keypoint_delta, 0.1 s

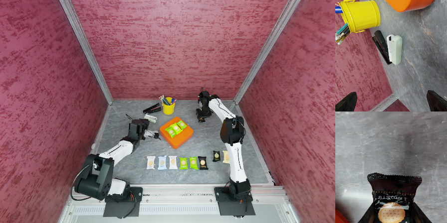R 267 830 638, -2 98 18, 99 0 14, 41. L -145 767 513, 15 55 82, -26 82 -50, 91. Camera 893, 1 77 64, 100 -1 0

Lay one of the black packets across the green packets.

R502443485503498512494498510 L500500500499504498502497502
